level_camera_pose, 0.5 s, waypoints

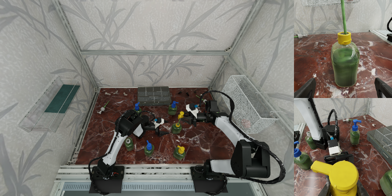R 216 681 400, -91 33 23, 27 7 96, 32. L 144 829 399, 100 4 -5, -5 0 -100, 83. Camera 886, -1 77 64, 100 1 0
R554670350409533523527507596032 L536707350600504495495500400083

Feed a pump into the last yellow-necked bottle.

R554673352409535522528511595000 L536707350600504495495501400082
